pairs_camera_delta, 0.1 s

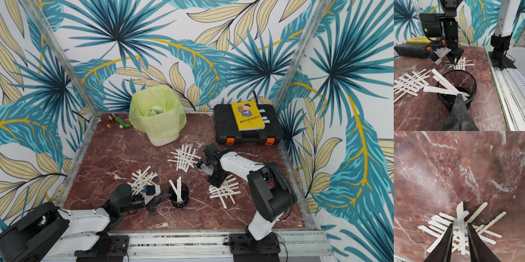R 96 252 893, -2 61 80, 56 -65 51, 24. L -120 272 765, 94 -7 34, 27 78 -57, 0. Camera 877, 1 -62 -79

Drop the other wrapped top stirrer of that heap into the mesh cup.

R: position x=+4 y=-2 z=-5 rotation rx=-1.4 ry=+0.3 rz=-1.4 grip=+1 | L: position x=-4 y=+9 z=+9 rotation rx=-2.0 ry=-2.0 rz=+0.9
